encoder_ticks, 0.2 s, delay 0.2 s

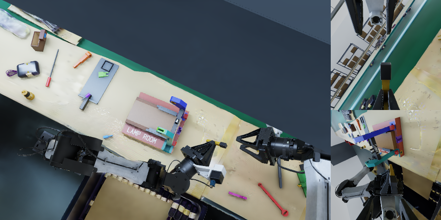R joints 14 101 96 -84 -55 23, 279 -171 249, -18 80 -57, -22 -60 -77, 39. L joints -78 119 72 39 -58 42, 248 -98 183, 94 -34 -8, -28 -58 -76, 8. Camera 64 -26 1053, 24 12 -96, 45 -89 0
2212,3193,3143,1097,1426,2306,39,1156,3407,2868,2489,1389,2529,8

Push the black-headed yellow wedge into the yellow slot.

2218,3197,3131,1071,1414,2311,40,1159,3406,2883,2522,1399,2543,0
